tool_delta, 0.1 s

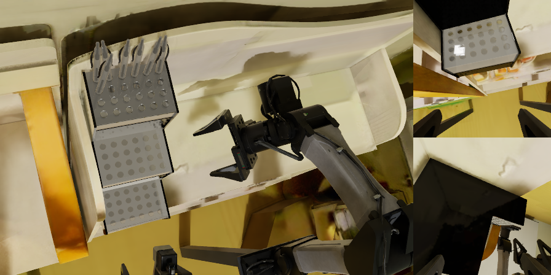R 259 869 173, -73 66 -18, 47 30 -83, 91. L 145 916 -58, -16 71 69, 99 14 8, 91. Camera 1025, 28 94 22, 96 -28 0

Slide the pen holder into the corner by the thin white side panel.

done
